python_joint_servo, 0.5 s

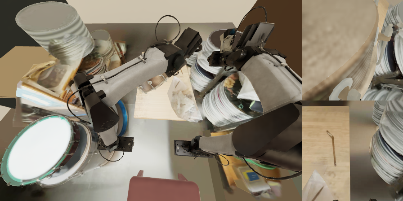R joints -14 90 80 -29 -14 -11, 451 -304 261, 79 5 -61, 6 -100 0, 30. L joints -47 111 109 -50 -26 -76, 397 -88 252, 70 -11 -71, 40 -75 52, 7. Camera 8 -5 600, 45 6 -89, 6 -100 -3
right.servo_j([-0.253, 1.572, 1.391, -0.499, -0.245, -0.192])
right.gripper.move(0.030)
left.servo_j([-0.817, 1.942, 1.909, -0.865, -0.451, -1.321])
left.gripper.move(0.007)

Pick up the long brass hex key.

right.servo_j([-0.385, 1.314, 1.450, -0.714, -0.331, -0.202])
left.servo_j([-1.052, 2.383, 2.000, -0.914, -1.101, -1.379])
left.gripper.move(0.000)
